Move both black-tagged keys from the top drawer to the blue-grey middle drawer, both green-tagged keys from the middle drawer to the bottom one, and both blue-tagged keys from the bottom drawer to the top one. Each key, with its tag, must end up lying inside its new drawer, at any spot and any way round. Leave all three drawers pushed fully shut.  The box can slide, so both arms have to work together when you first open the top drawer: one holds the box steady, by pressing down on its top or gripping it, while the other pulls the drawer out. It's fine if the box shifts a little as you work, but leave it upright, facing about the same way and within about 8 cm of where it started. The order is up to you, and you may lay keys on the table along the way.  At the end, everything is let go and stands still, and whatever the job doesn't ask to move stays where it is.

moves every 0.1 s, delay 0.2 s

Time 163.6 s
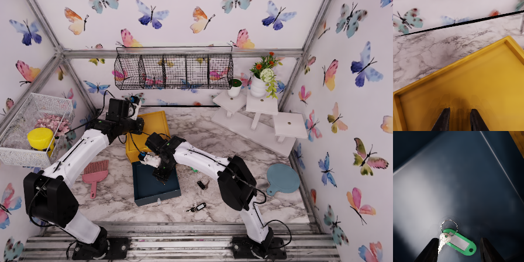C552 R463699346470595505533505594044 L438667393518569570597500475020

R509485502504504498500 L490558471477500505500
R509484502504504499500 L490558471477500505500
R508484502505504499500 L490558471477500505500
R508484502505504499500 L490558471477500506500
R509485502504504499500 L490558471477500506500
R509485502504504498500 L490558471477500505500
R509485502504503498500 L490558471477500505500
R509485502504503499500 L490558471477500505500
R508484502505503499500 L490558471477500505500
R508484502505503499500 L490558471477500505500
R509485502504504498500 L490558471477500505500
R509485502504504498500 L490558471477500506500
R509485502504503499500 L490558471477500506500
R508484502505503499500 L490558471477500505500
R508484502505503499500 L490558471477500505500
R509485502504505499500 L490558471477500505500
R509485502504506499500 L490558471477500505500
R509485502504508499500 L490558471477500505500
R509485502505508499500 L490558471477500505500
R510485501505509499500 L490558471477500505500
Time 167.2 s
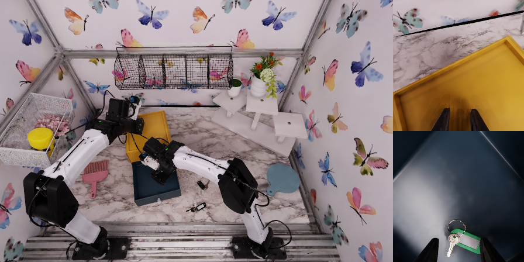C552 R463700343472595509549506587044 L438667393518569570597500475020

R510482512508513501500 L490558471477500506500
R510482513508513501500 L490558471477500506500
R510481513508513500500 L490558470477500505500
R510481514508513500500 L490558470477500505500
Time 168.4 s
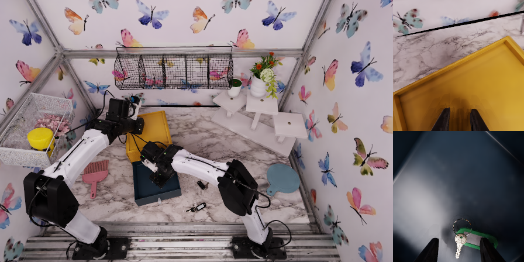C552 R462701341474596512558506581044 L438667394518569570597500475020

R511479519509516502500 L490558470477500505500
R511479520510516502500 L490558470477500505500
R510478520510516502500 L490558470476500506500
R509478520510516502500 L490558470476500506500
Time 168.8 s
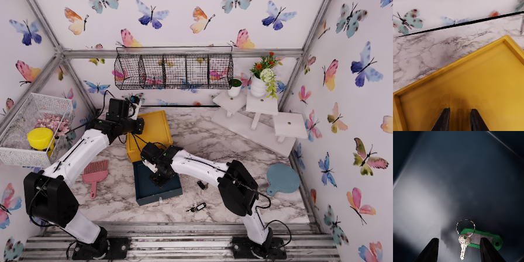C552 R463702341474596513562506578044 L438667394518569570597500475020

R509477520510516502500 L490558469476500506500
R509477520510516502500 L490558469476500506500
R509478520510516502500 L490558469476500506500
R509478520510516502500 L490558469476500506500
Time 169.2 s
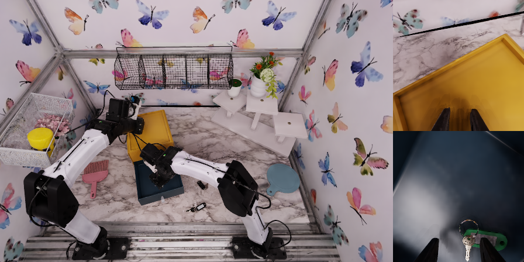C552 R463702341476596515566505575044 L438667394518569570597500475020

R509478520510516503500 L490558469476500505500
R509478520510516503500 L490558469476500505500
R509478520510516502500 L490558469476500506500
R510478520510516502500 L489558469476500506500
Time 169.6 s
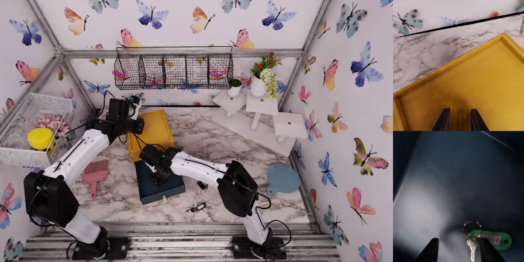C552 R463702341476596516569505572044 L438667394518569571597500475020

R510477520510516502500 L490558469476500506500
R510477519510516502500 L490558469476500506500
R510478519510516502500 L490558469476500506500
R510478519510516502500 L490558469476500506500
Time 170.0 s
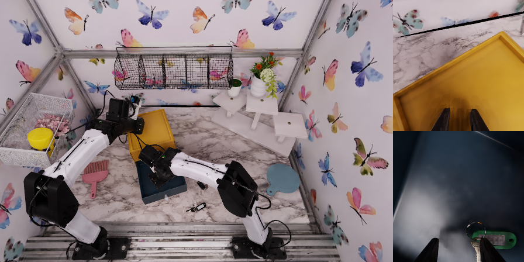C552 R463702341477596518573504569044 L438667394518569571597500475020

R510478519510515502500 L490558469476500506500
R510478519510515502500 L489558469476500506500
R509478518510515502500 L489558469476500506500
R509478518510515502500 L489558469476500506500
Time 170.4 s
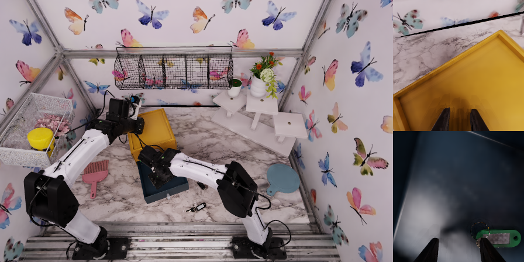C552 R463702341478596520576504565044 L438667394518569571597500475020

R509478518510515502500 L489558469476500506500
R509478518510515502500 L490558469476500506500
R510479518510516502500 L489558469476500506500
R510479518510515502500 L489558469476500506500
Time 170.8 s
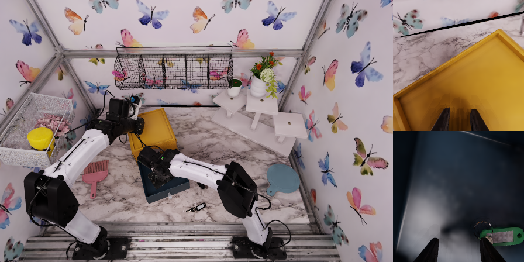C552 R463702341479595522579504561044 L438667394518568571597500475020

R510479518510515502500 L489558469476500506500
R508479518510514502500 L489558469476500506500
R506479517509513503500 L489558469476500506500
R505478516509511503500 L490558469476500506500
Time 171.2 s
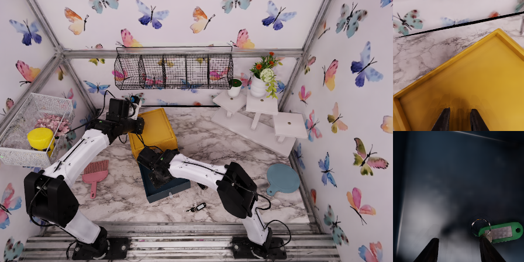C552 R464702342482595524584502555044 L438667394518568571597500475020

R503478515509509503500 L490558469476500506500
R503478515509507503500 L489558469476500506500
R502478515509506503500 L489558469476500506500
R501478514509505503500 L490558469476500506500
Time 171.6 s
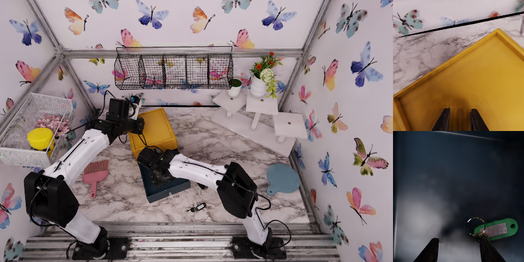C552 R465702342484595525587502550044 L438667394518569571597500475020

R501478514509505503500 L490558469476500506500
R501478514509505503500 L490558469476500506500
R501478514509505503500 L489558469476500506500
R501478514509504503500 L489558469476500506500
R501478514509504503500 L489558469476500506500
R500479513508504503500 L490558469476500506500
R500479513508504504500 L489558469476500506500
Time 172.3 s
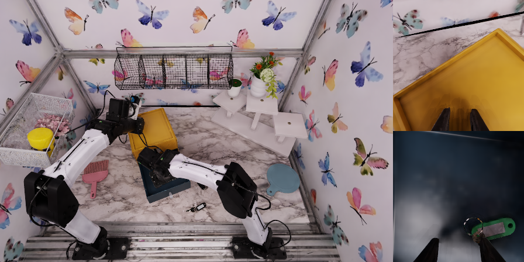C552 R466702343485595526587501549044 L438667394518569571597500475020

R499479513508504504500 L489558469476500506500
R499479513508504504500 L490558469476500506500
R499479512508503504500 L489558469476500506500
R499479512508503504500 L489558469476500506500
R499479512508503504500 L490558469476500506500
R499479512508503504500 L489558469476500506500
R499479512508503504500 L489558469476500506500
R498480511507503504500 L489558469476500506500
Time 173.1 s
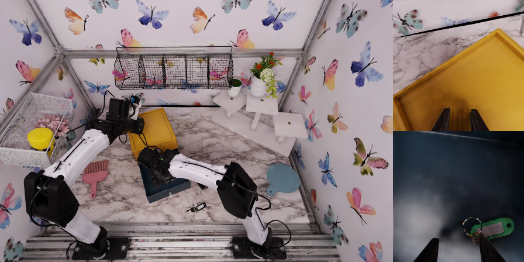C552 R466702343485595527588500548044 L438667394518569571597500475020

R498483509505502504500 L490558469476500505500
R498490505503501502500 L490558469476500505500
R497495502 L489558469476500506500
R497496502 L489558469476500506500
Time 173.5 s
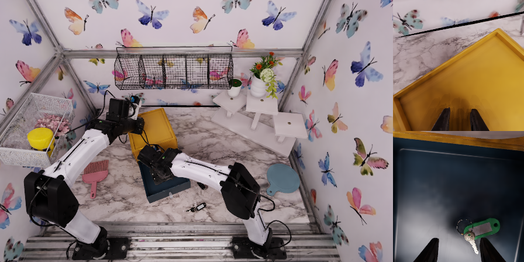C552 R466698346484593533589499546044 L438667394518569571597500475020

R497496502 L489558469476500506500
R497497502501502501500 L490558469476500506500
R497497502501503501500 L490558469476500506500
R497497502501504501500 L489558469476500505500
R497497502501505501500 L490558469476500506500
R497497501501505501500 L490558469476500506500
R497498501501505501500 L489558469476500506500
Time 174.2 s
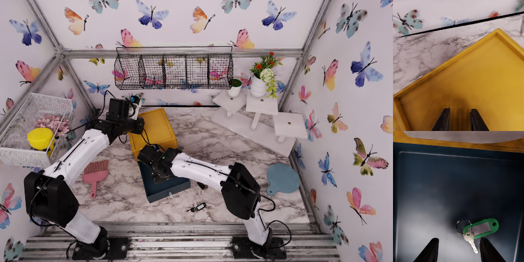C552 R467697346484593533590500544045 L438667394518569571597500475020

R498499501501505500500 L490558469476500505500
R498500502501505500500 L489558469476500505500
R497500501501505500500 L490558469476500506500
R497501500501505500500 L489558469476500506500
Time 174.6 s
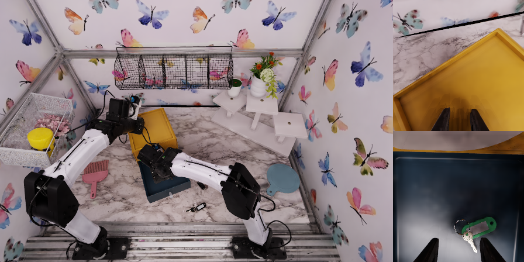C552 R467696346485593535592500539045 L438667394518569571597500475020

R497502500501505500500 L489558469476500506500
R497503500501505499500 L490558469476500505500
R497503500501505499500 L489558469476500505500
R497503499501505499500 L490558469476500506500
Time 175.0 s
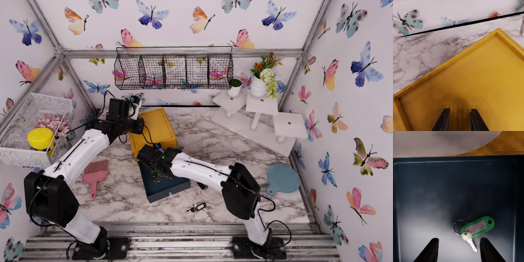C552 R467696347486592536594501535045 L438667394518569571597500475020

R497505499501505499500 L490558469476500506500
R497506499500505498500 L489558469476500506500
R496507498500504498500 L490558469476500505500
R496508497500504498500 L490558469476500505500
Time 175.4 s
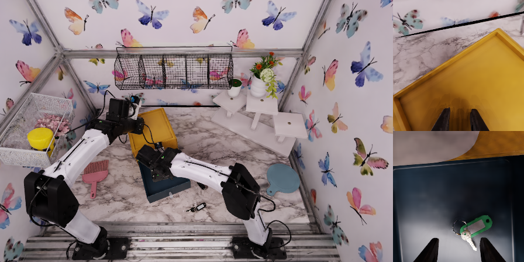C552 R467695347487591538595501530045 L438667394518569571597500475020

R498512495498504497500 L490558469476500506500
R498514493498503496500 L489558469476500506500
R498514493498503496500 L489558469476500506500
R498515492498503495500 L489558469476500505500
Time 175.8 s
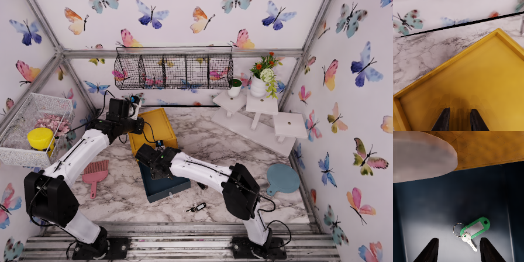C552 R467693349487590541597503523045 L438667394518569571597500475020

R498515492497503495500 L490558469476500505500
R498514493497503495500 L490558469476500506500
R499514493497503496500 L489558469476500506500
R499514492498503495500 L489558469476500506500
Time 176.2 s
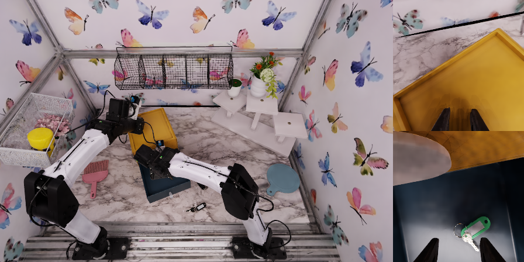C552 R467693349489590542598503519045 L438667394518569571597500475020

R499515492498503495500 L490558469476500505500
R499515492498503495500 L490558469476500505500
R499515492497503495500 L490558469476500506500
R499514493497503495500 L489558469476500506500
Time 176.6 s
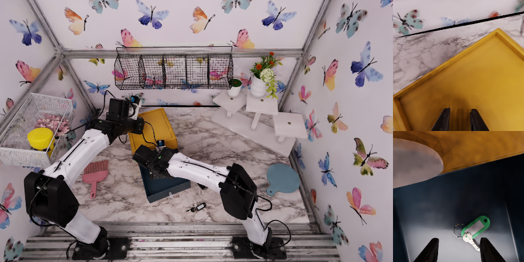C552 R467693349491590543599503514045 L438667394518569571597500475020

R499514493498503495500 L489558469476500506500
R500514492498503495500 L490558469476500505500
R500515491498503495500 L490558469476500505500
R499515492497503495500 L489558469476500506500
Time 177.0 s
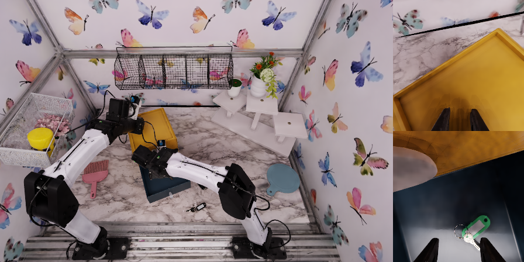C552 R467693349493590544600504509045 L438667394518569571597500475020

R499515493498504495500 L489558469476500506500
R499515493498504495500 L489558469476500506500
R500515492498503494500 L490558469476500505500
R500515492497503494500 L490558469476500505500
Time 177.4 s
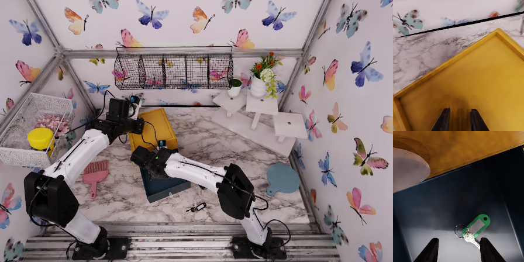C552 R467693349494589544600504505045 L438667394518569571597500475020

R500514492498503494500 L490558469476500505500
R501515492498503494500 L489558469476500506500
R501515492498503494500 L489558469476500506500
R501515492497503494500 L489558469476500506500
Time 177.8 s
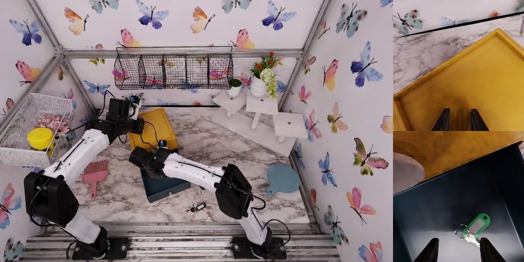C552 R467693349497589545600504499045 L438667394518569571597500475020

R501515493497503494500 L490558469476500505500
R501515492498503494500 L490558469476500505500
R502515492498503494500 L490558469476500505500
R501515492498503494500 L489558469476500506500
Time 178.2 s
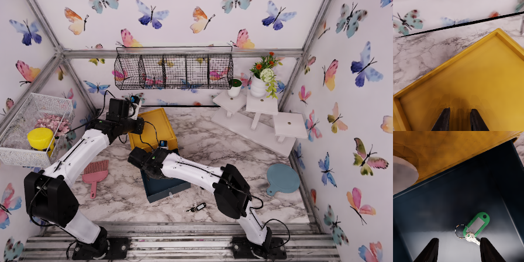C552 R467693349499589545600504495045 L438667394518569571597500475020

R501514492498504494500 L489558469476500506500
R501514492498504494500 L489558469476500506500
R501515492498503494500 L489558469476500505500
R502515492498503494500 L490558469476500505500
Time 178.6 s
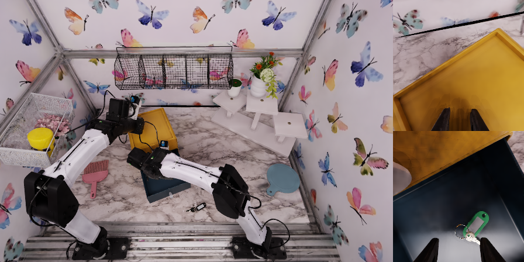C552 R467693349501589546599505490045 L438667394518569571597500475020

R502515492498503494500 L490558469476500506500
R501515492498503494500 L489558469476500506500
R501515492498503494500 L489558469476500506500
R501515492497503493500 L490558469476500505500
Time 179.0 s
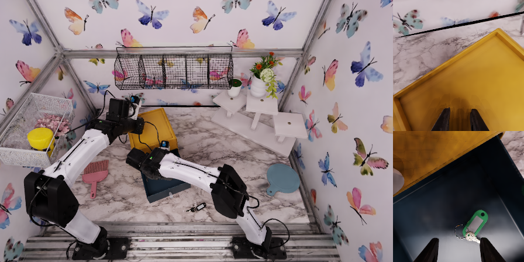C552 R467693349502589546599505485045 L438667394518569571597500475020

R502515492497503493500 L490558469476500505500
R502515492498503493500 L489558469476500506500
R504515491498503493500 L489558469476500506500
R503515491498503493500 L489558469476500506500
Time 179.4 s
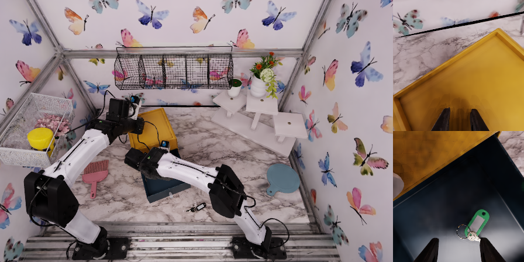C552 R466693349504589546598506480045 L438667394518569571597500475020

R502515492498504493500 L490558469476500505500
R502515492498504493500 L490558469476500505500
R503515492497502493500 L490558469476500506500
R504515491497500492500 L489558469476500506500
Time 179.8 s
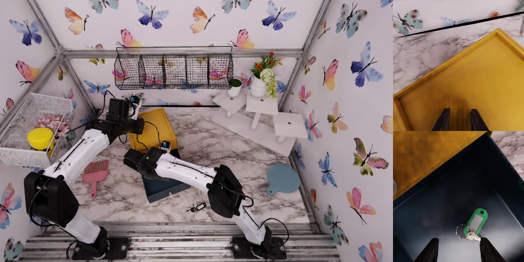C552 R466693349506588546597506475045 L438667394518569571597500475020

R504515492497499493500 L489558469476500506500
R503515492497499493500 L490558469476500505500
R502515492497499493500 L490558469476500505500
R503515492497498493500 L490558469476500505500
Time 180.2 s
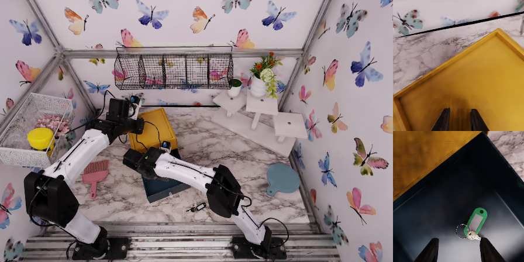C552 R466693348508588546596506473045 L438667394518569571597500475020

R502515492497498493500 L489558469476500506500
R502515492497498493500 L489558469476500506500
R503515492497498493500 L489558469476500506500
R502515492497498493500 L490558469476500505500
R502515492497498493500 L490558469476500506500
R503515492497498493500 L490558469476500505500
R502515492497498493500 L489558469476500505500
R502515492497498493500 L490558469476500505500
R502515492497498493500 L489558469476500506500
R502515492497498493500 L489558469476500506500
R502515492497498493500 L489558469476500506500
R502513493498498494500 L490558469476500506500
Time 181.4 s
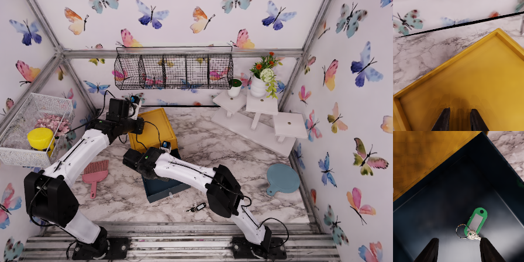C552 R466694348508589546596506473045 L438667394518569571597500475020

R502508495499499496500 L490558469476500505500
R502502498 L490558469476500505500
R502500500 L490558469476500505500
R502500500 L489558469476500506500
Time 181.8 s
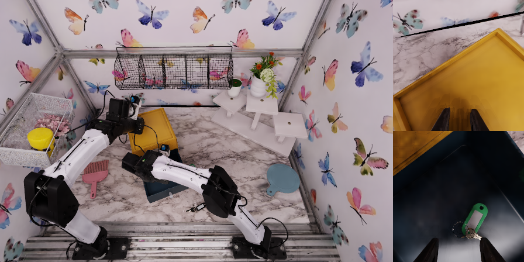C552 R466697347511589544597501474045 L438667394518569571597500475020

R502501500 L489558469476500506500
L489558469476500506500
L490558469476500505500
R502501500500501499500 L490558469476500505500
R502501500500503499500 L489558469476500505500
R502501500500504499500 L489558469476500506500
R501501500500505499500 L489558469476500506500
R502501500501505499500 L489558469476500506500
R502500499501505499500 L489558469476500506500
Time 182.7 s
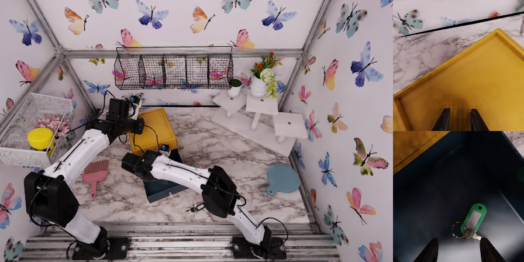C552 R467697347513589544596500472045 L438667394518569571597500475020

R502500499501505499500 L490558469476500505500
R501500499500505499500 L489558469476500505500
R502501499500505499500 L490558469476500506500
R503501499500505498500 L489558469476500506500
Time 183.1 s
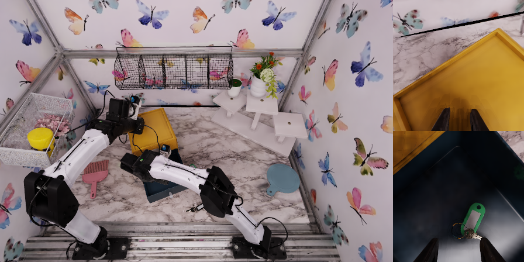C552 R467697347515589544595500468045 L438667394518569571597500475020

R503501498500505498500 L489558469476500506500
R502501499501505499500 L490558469476500505500
R503501498501505499500 L490558469476500505500
R503501498500505498500 L490558469476500505500
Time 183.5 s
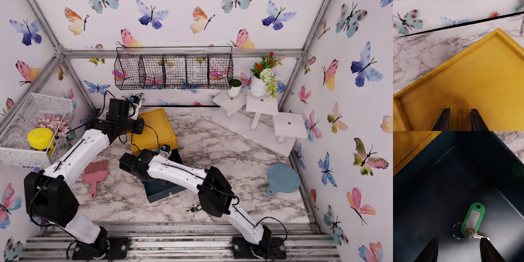C552 R466697347517588544593500463045 L438667394518569571597500475020

R503500499500505498500 L489558469476500506500
R503501499500505498500 L489558469476500506500
R505501498500505498500 L489558469476500506500
R504501498500505498500 L490558469476500505500
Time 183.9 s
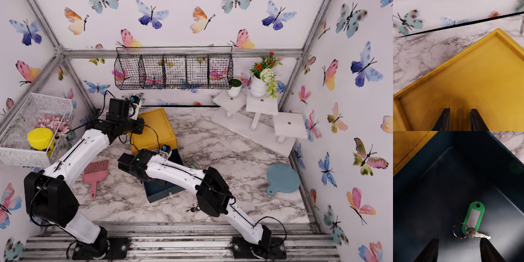C552 R466697347519588543591501459045 L438667394518569571597500475020

R503501498500505498500 L490558469476500505500
R503501498500505498500 L490558469476500506500
R504501498500505498500 L489558469476500506500
R505501498500505498500 L489558469476500506500
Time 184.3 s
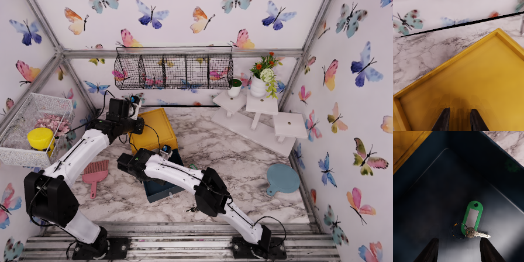C552 R466697347521588543589501454045 L438667394518569571597500475020

R505501498500505498500 L490558469476500505500
R504501498500505498500 L490558469476500505500
R504502498500505497500 L490558469476500506500
R504502498500505497500 L489558469476500506500
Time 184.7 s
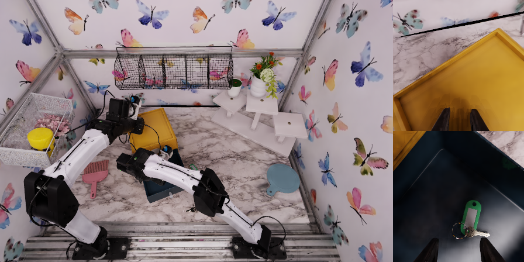C552 R466697347523588542586501450045 L438667394518569571597500475020

R505502498500504497500 L489558469476500506500
R506501497500502497500 L490558469476500505500
R505500498500501497500 L490558469476500505500
R504500498 L490558469476500505500
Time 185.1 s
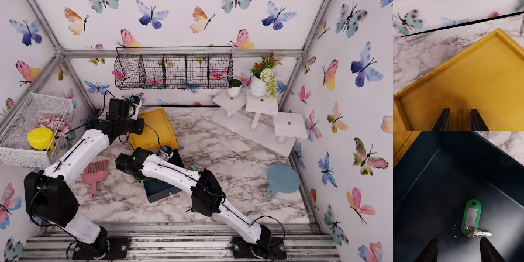C552 R466698347525588541584501446045 L438667394518569571597500475020

R504500498 L489558469476500506500
R504501498 L489558469476500506500
R503501498 L489558469476500506500
R504502498 L490558469476500505500
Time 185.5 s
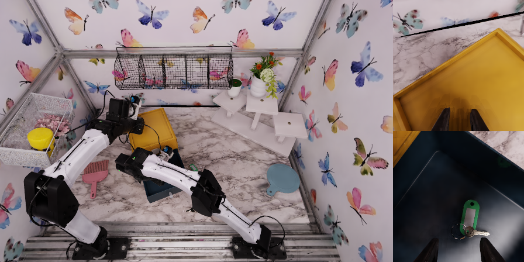C552 R467697347526587541584501445045 L438667394518569571597500475020

R503502498 L490558469476500505500
R503502498 L490558469476500505500
R503501498 L489558469476500506500
R503502498 L489558469476500506500
R503502498 L489558469476500506500
R503501499 L490558469476500505500
R503502499 L490558469476500505500
R503502499 L490558469476500506500
R503502499 L489558469476500506500
R503502499 L489558469476500506500
R503502499 L490558469476500505500
R503502499 L490558469476500505500
R503502499 L489558469476500505500
R503501499 L489558469476500506500
R502501499 L489558469476500506500
L489558469476500506500
L490558469476500505500
L490558469476500505500
